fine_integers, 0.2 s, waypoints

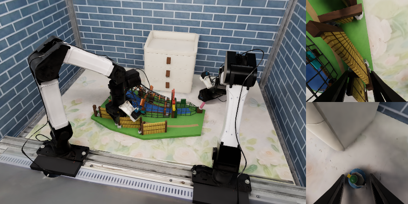R 506 -245 16, 55 42 -72, 62 -78 2, 56. L 201 130 61, 1 1 -100, -90 43 0, 52. Camera -467 -153 704, 77 15 -62, 20 -98 0
50621,-24525,1631,-25610,-9042,-10412,5579,20071,12953,6072,-16683,26482,71,5199

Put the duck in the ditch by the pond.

50632,-24480,1620,-25592,-9035,-10410,1540,19803,13323,5572,-16721,26547,323,1168
